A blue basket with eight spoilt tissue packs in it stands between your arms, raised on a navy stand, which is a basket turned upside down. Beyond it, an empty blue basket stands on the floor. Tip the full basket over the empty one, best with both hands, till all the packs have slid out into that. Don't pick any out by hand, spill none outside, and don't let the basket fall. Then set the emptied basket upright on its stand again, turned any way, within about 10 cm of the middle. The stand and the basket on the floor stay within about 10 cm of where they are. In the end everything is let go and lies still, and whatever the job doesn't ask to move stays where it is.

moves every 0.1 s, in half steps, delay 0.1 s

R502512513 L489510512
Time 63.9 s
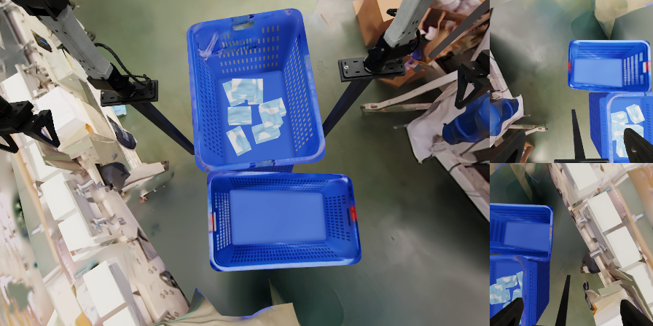C577 R376620283505589455400501490094 L611619300501589454400497493094

R503524523 L481522525
R504538540 L465536544
R506536550496500501500 L456534554496500499500
R505524544494500501500 L462522545494498499500
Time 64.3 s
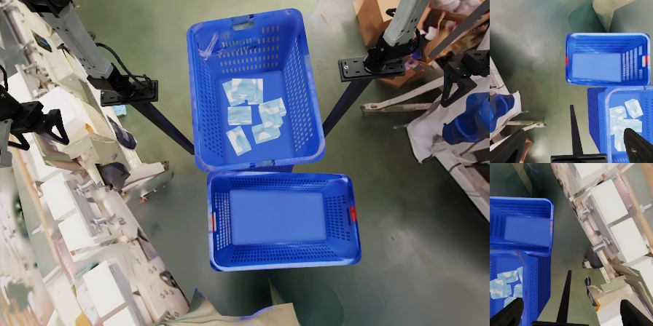C577 R377627288506591459400502490094 L607625305499590457400496495094

R506526540494498501500 L467524540494496499500
R504534540496498499500 L465534540498494500500
R507546546 L460546547
R505530536 L472530537498494500500
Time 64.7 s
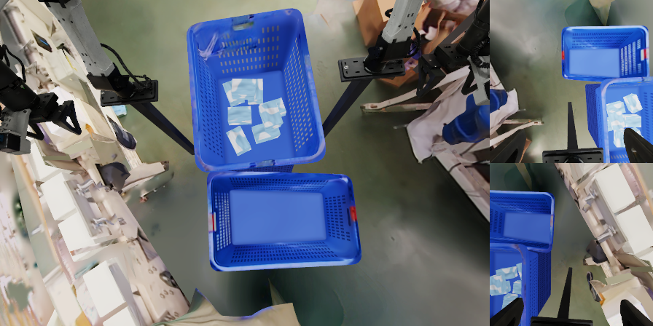C577 R378634296506592460401502490094 L599632313498591458400496497094

R505530534496498499500 L474528538498492502500
R505534536498498498500 L472534539500492502500
R507548546503498496500 L461548549504494503500
R507534536 L474536538502492500500
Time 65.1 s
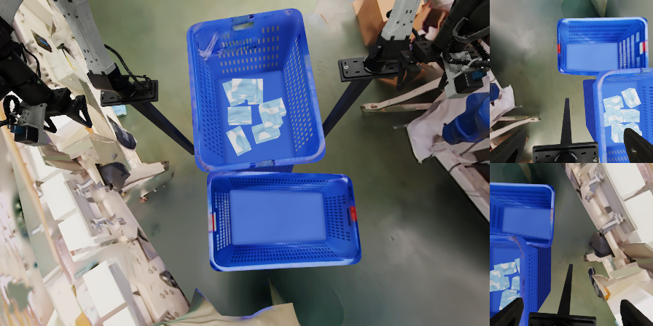C577 R379641303506592462401502490094 L593638321496592460400495498094

R509534535503498496500 L476534536504490501500
R511540537503498496500 L474540540506488501500
R511554547507496495500 L465552550508490502500
R510540539505496495500 L477540540505488503500
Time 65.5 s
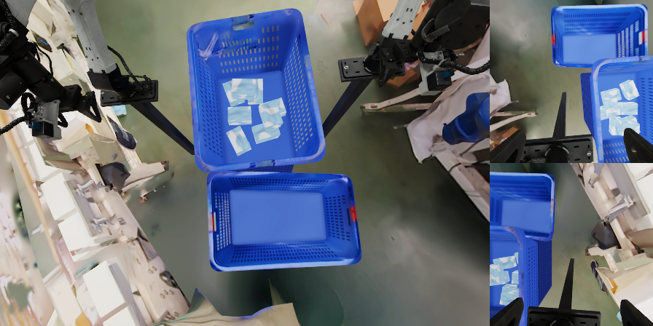C577 R379648310506594466401503490094 L587645328495593464400494499094

R511540537505496495500 L480540539505486503500
R512546541507496493500 L477546540507486504500
R514558550512498492500 L468558549512490502500
R512542539507498493500 L478542536508486502500
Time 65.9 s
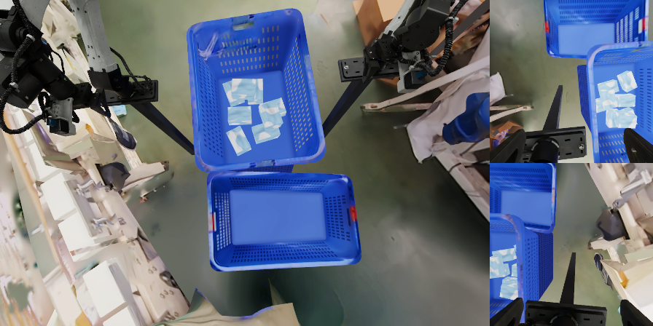C577 R380656316507595471401504489094 L581653335493595470400493499094

R512544539509496494500 L479542531505484503500
R514550544512496492500 L477548532507484506500
R516562552516496493500 L469560541509488506500
R514546540512498492500 L478544530507488506500
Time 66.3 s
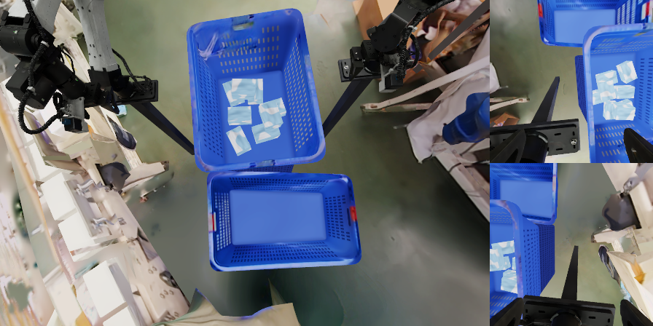C577 R381664322509597477401506489094 L576662342492597476400492498094

R514546540512496492500 L474544529507486506500
R513530527507496493500 L483528515505486505500
R510520520505498495500 L490518510504490503500
R509504508 L498504502499490504500
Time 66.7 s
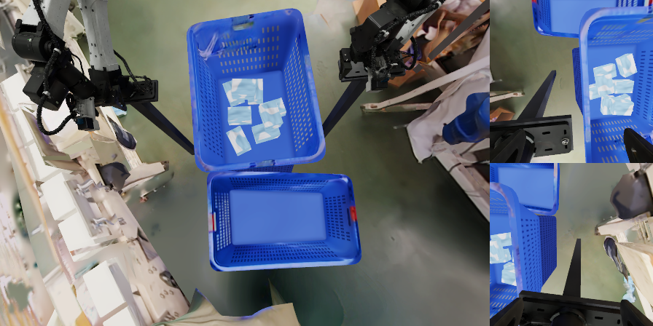C577 R382671327510598482401508488094 L572668347491598480401490496094

R509502506 L502502502500494502500
R509502506 L504502503
R507502506 L505504503
R507502506 L505504503
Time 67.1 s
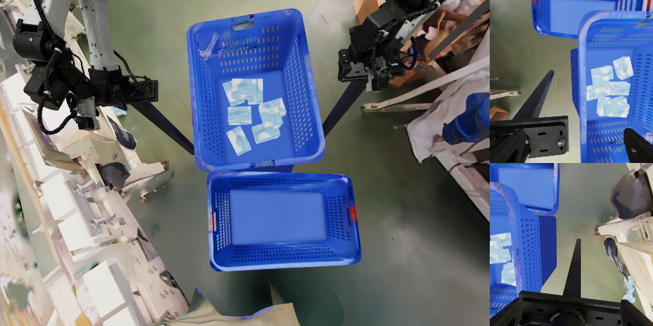C577 R382671327510598481401508488094 L571668346490597479401488493094

R507502506 L505502503
R505502505 L504502503
R503500505
R501500504
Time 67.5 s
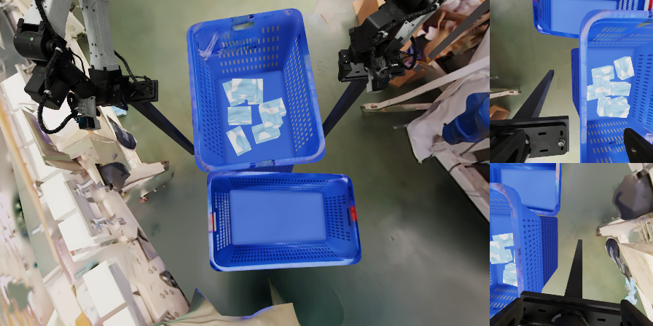C577 R383671327511597481401509488094 L572669347490597480401489492094

hold
hold
R515506495 L499508494
R531512490 L495518487
R551522480 L487530473
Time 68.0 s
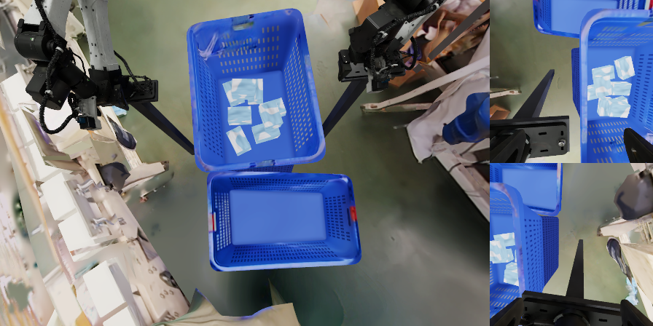C577 R385672328513598482402510486094 L572669347491598480401489492094

R559528469500508502500 L477538461
R540522463497516504500 L477530463500502502500
R542524455497522504500 L471532461501506506500
R547528450495524505500 L465534460500506508500
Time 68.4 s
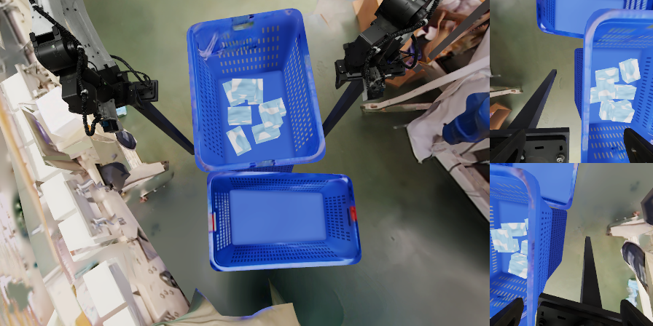C577 R395676328516598488403513479094 L571675343494598481401492490094

R561534451495516505500 L466542458500506508500
R566538448495516503500 L463548460502508509500
R568538445491518502500 L462548457502508511500
R570538445492516500500 L460546457502508511500
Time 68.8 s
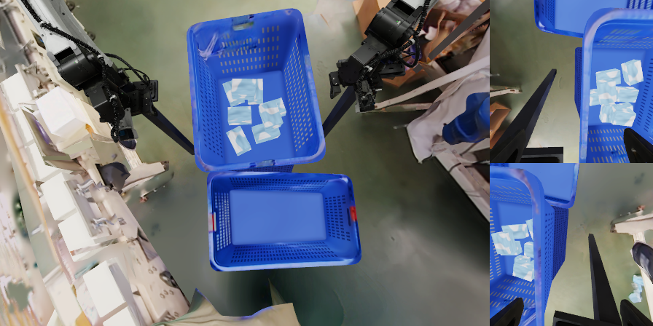C577 R404682325514599493402512482094 L569683339495599485401493489094

R574542450492514498500 L457550459502508513500
R574544450492514498500 L457552461503506513500
R576542450491510496500 L461554463503506513500
R577546454491510496500 L460556465503506513500
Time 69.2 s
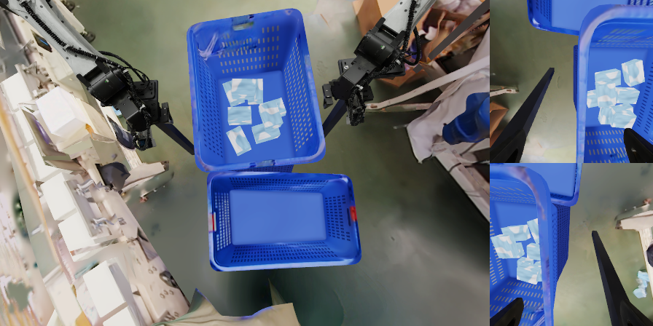C577 R414690322511599498402511485094 L565692335494599488401493489094

R581546455491508494500 L461558470503506513500
R585546456491508492500 L460560474503504513500
R581552461492506490500 L462562478503504513500
R580556467490506490500 L464564485502504513500
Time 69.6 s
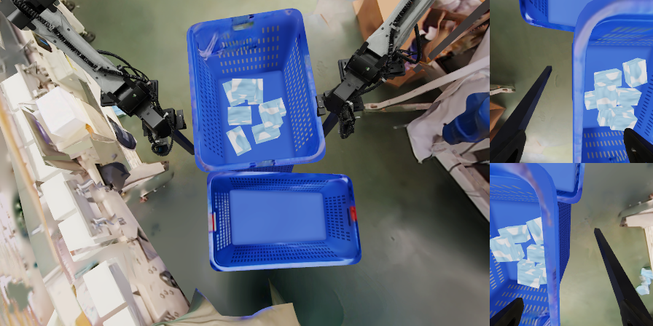C577 R422701321509600501401509487094 L562702332493599492401493490094

R573556474490506490500 L466560487502504511500
R560538476490504490500 L469542490500504510500
R551530478490506490500 L471534492498502512500
R545528481489504492500 L474530497498502512500
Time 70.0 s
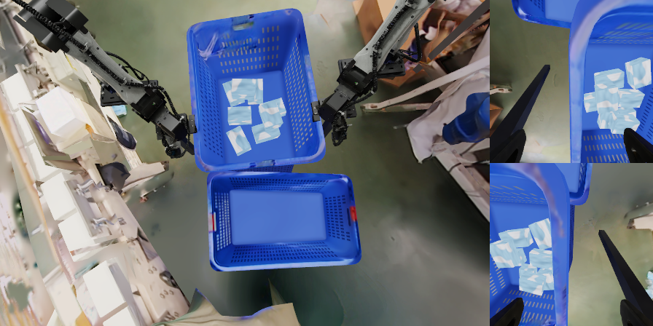C577 R429710321510599501401510488094 L560710331492600494401492490094

R537532489493504494500 L478532506500502508500
R528532491493502496500 L482530507501500506500
R524526491493504496500 L481524504501500506500
R520524494493502496500 L485520503501498506500
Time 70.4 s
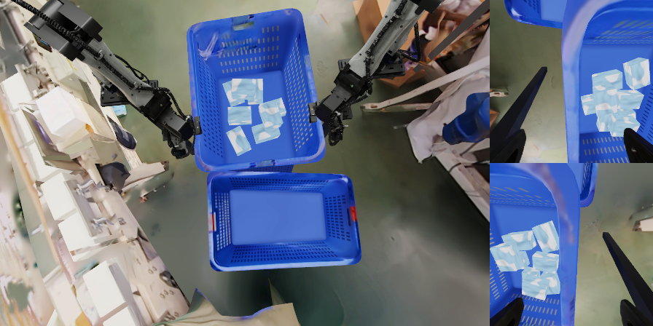C577 R432714321512599500401512488094 L558714332491599493401490491094

R513524497494502499500 L487520503
R509526498 L489520506
R504526501 L490520508
R504526501 L491518506
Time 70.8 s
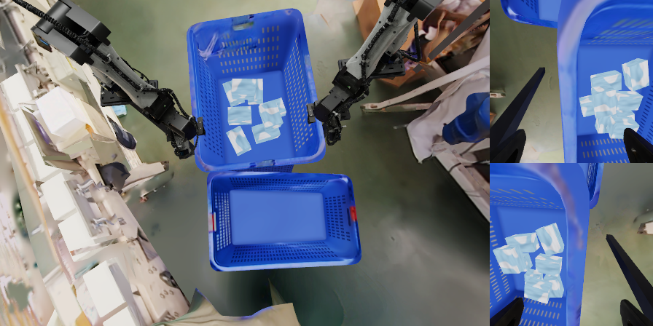C577 R435716321514599499402514488094 L557717332490599492401489491094

R502520500 L491514504
R500516498 L491510504
R498512498 L493508505
R496510497 L495506505
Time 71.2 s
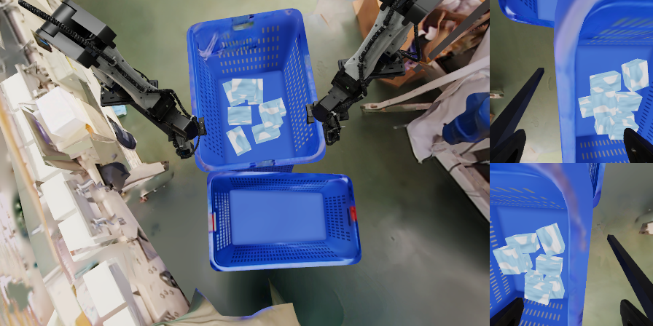C577 R436718322515599498402515488094 L556718332489599492401488490094

R496512499 L496506507
R496512499 L496508507
R494510499 L497506505
R495506497 L497504504
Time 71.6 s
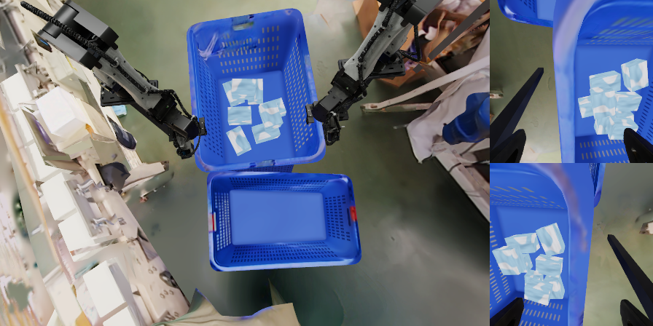C577 R436719322515599499402514488094 L556718333489599492401488490094

R497502495
R497500495
R499500496
hold
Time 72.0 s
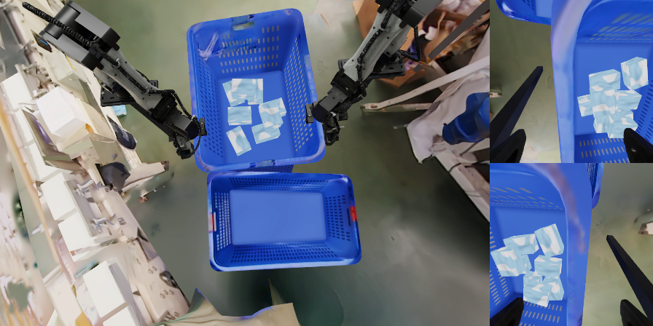C577 R435719322514599498402514489094 L556719333488599493401488490094

hold
hold
hold
R506524501500500500490 L500524500500502500491
R514550503500500500490 L498550498500502500491
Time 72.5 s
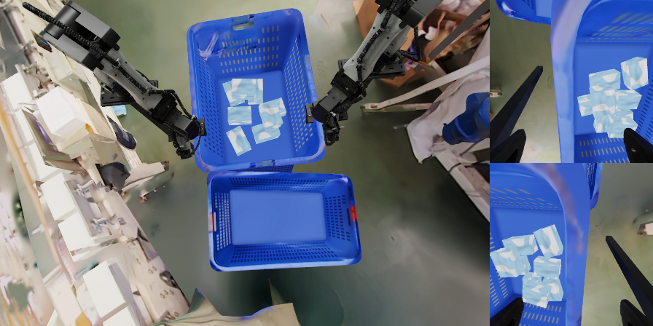C577 R435720322513599497401513489092 L556719333488599494401488490092

R516570501500500498476 L494570499500502500476
R526566495497502495481 L487566493497500504480
R536550483494502489490 L477554483493500507489
R543532478493502486500 L470536478490500510500
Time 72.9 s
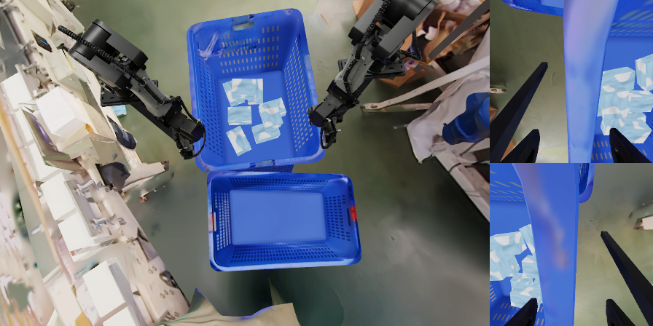C577 R433731325508600501401508489067 L558730336493600498401493490067

R541524478493502486480 L467528473490500510481
R537522481494500489480 L469522473490500510481
R529522486496500491490 L474522478493500507490
R527518489497500493500 L479518483495500505500
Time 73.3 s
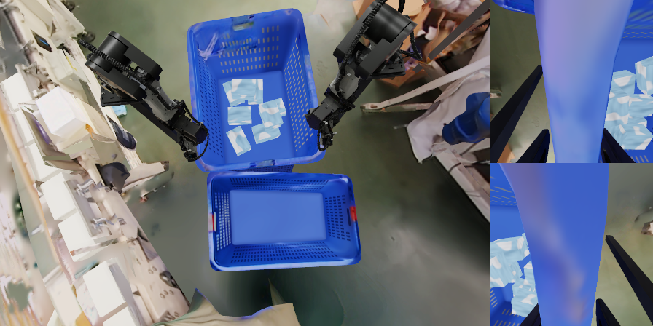C577 R435737324511599499401511489047 L556736335490599496401490491048

R525514489497500493500 L480516486495500505500
R525514489497500493500 L482516486495500505500
R525516489497500493500 L484516489
R527520489500500492500 L484518489
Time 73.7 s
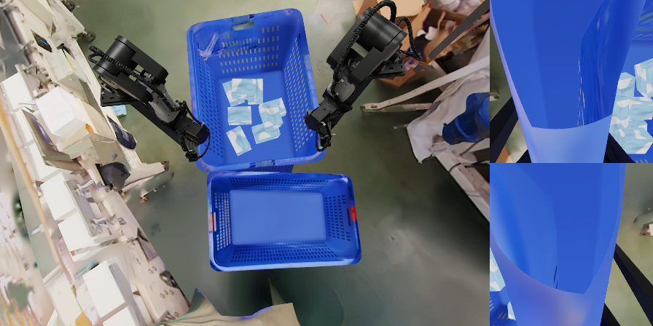C577 R435739323509599497401509489047 L555738334490599494401490491048

R528518493502500490487 L484516491499500504487
R527514497506500491487 L485514495503500505487
R528512504510498490493 L482510498505500505493
R524510503510496492500 L481510502507502506500
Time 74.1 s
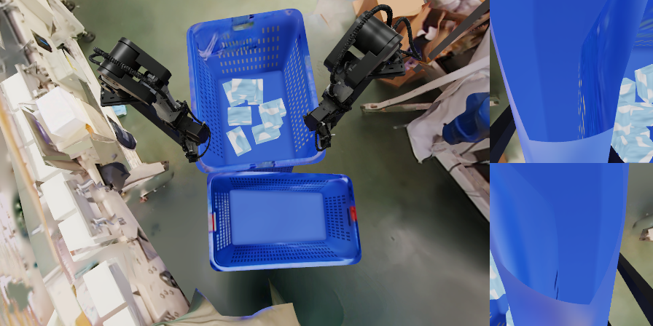C577 R436740322510599492401509490035 L555739332491599490401490490036

R524510505510496492500 L483510503507502506500
R523510507510496492500 L483510503507502507500
R523510507510496492487 L483510503507502506487
R522510504510496492487 L483510503507502506487
R520510504509494494492 L485510505509502506493
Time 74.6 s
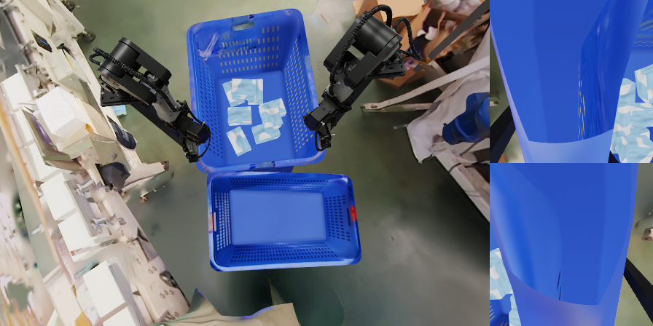C577 R437740321512599492401511492027 L555739332491599490401490490027

R513512505509490498500 L483510503509502506500
R513512505509490498500 L485510505509502506500
R513512505509490498500 L483508505507502506500
R513512505509490498477 L483508505507502506477
R513512505509490498477 L483508503507502506477
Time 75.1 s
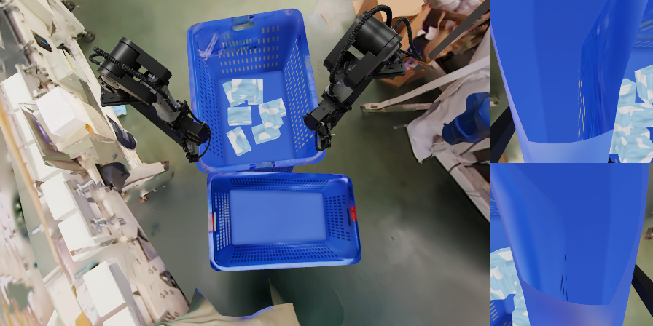C577 R437740321512599492401512493023 L555740332491599490401490490023

R500514508508486502491 L488504508509504504491
R501512506508488502490 L490504508507504504491
R501512506508488502490 L490504508507504504491
R501514506508488502490 L490504508507504504491
R501514506508488502490 L490504508507504504491
R501512506508488502490 L490504508507504504491
R501512506508488502490 L490504508507504504491
R501514506508488502490 L490504508507504504491
R501514506508488502490 L490504508507504504491
R501512506508488502490 L490504508507504504491
R501512506508488502490 L490504508507504504491
R501510506504490503514 L492502509505502503514
R501508504500492502505 L493500507502502502506
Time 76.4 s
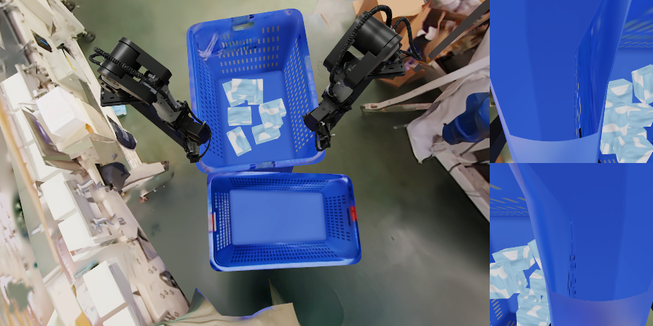C577 R439740321514599493401514493011 L554739332489599489401488490010

R501510504496494501500 L495502505496500501500
R502510500492500498500 L496502499492498500500
R500500500500500500500 L500500500500500500500
R500500500 L500500500500500500500
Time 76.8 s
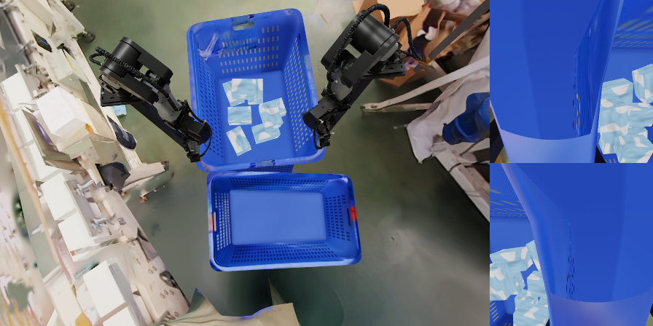C577 R439740321513599490401512491015 L554740333490599489401488490015

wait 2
R504498501500500498500 L502500498496500499500
R504498501499502496500 L503500496494500499500
R504498501497502495500 L503502495492498498500
R506500501493504494500 L504504493490498498500
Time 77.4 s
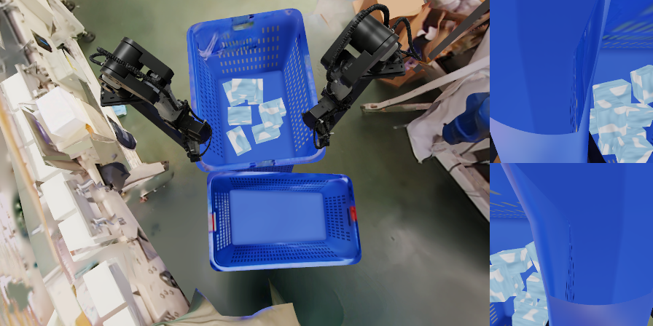C577 R439740321513599490401512492015 L554740333489599488401488490015

R504502501495502495500 L504506493490498498500
R504504499495502497500 L504506493492498498500
R501506496 L502506492492498498500
R500500500500500500500 L500500500500500500500
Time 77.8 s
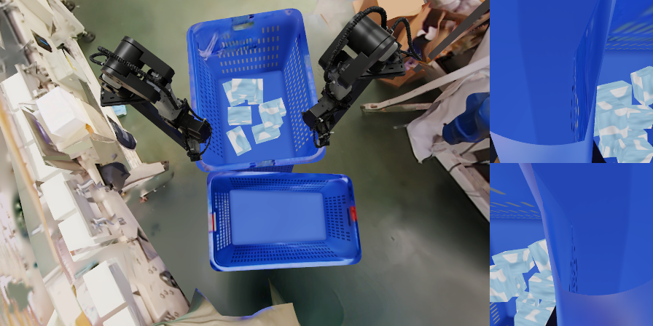C577 R439740322515598489401514492015 L554740333489598486401488491015

L500500500
hold
hold
R500498500500500500485 L500500498500500500485
R498498500500500500485 L502498498500500500485
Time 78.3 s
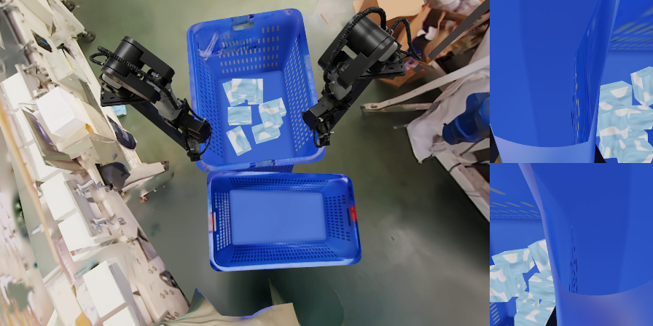C577 R439740322515598489401514491013 L554740333489598485401488491013

R502498498500504498490 L496498497500498502490
R500498498500508498491 L498498498500494502491
R500498498500508498491 L498498498500494502491
R500498498500508498491 L498498498500494500491
R500498498500506498491 L498500500502494500491
R495490513511506498491 L501492516512494502491
R492484529523506499491 L503484533524494505491
R489466545533506499491 L506466548533492507491
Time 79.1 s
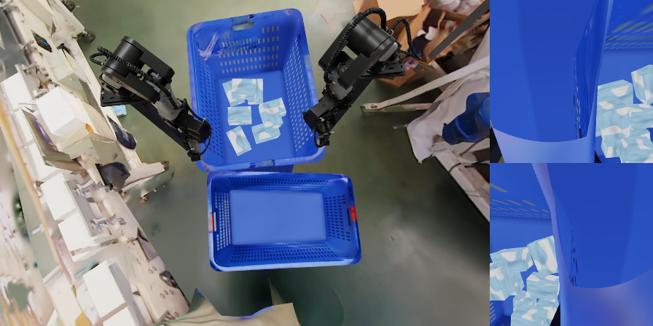C577 R439740322515598489402514489010 L554740333488598485401487493010

R485448562543506499491 L505450564543494509491
R482424570547504499491 L505426577549494510491
R480410580553504499491 L506416591559494512491
R482400570547502499491 L504406580553494513491
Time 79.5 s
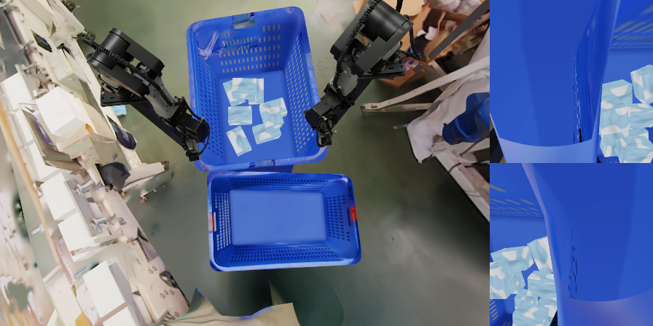C577 R439733321515598489402514490009 L555733331489598485401488493010

R484396560541502498491 L504404570545494511491
R487396544533502499491 L506402558537494510491
R490394531525502497491 L505404544529496510491
R493394515517502497491 L504404529521496508491
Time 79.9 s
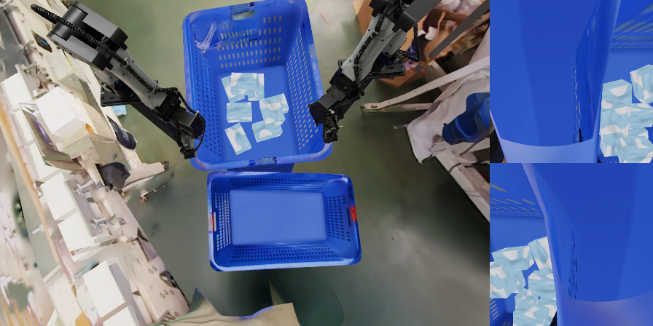C577 R440718319516598488402515489009 L555718330488598484401487493010

R496392501509502498491 L503402513515496507491
R496390489503502496491 L502398498507496506491
R499386477496500497491 L500394488501498504491
R502384472491500496491 L500392480495498503491
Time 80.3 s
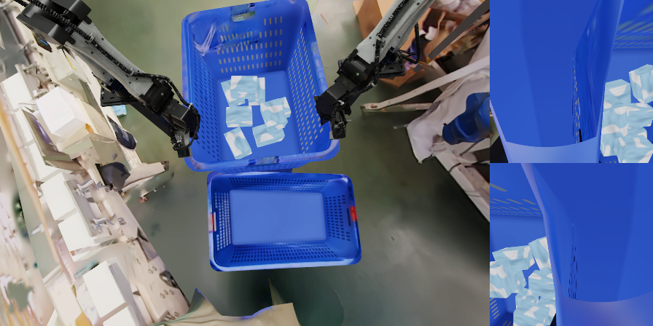C577 R441704314517596479402515488009 L556704325488596475401486494009

R503380466487500495491 L499388473491500502491
R504378462482500496491 L498384469487500503491
R504374458480498496491 L497380463485502503491
R505370454478498496491 L498376461481502502491
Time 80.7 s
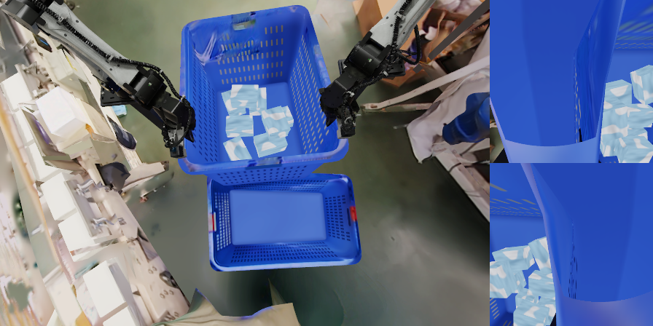C577 R442690307518593468402514486009 L557690318490593463401487494009

R506368452475498495491 L497372456479504504491
R507370455475496495491 L496376458477504503491
R509372455475496495491 L497378456475504503491
R508384459474496497491 L494390460477504501491
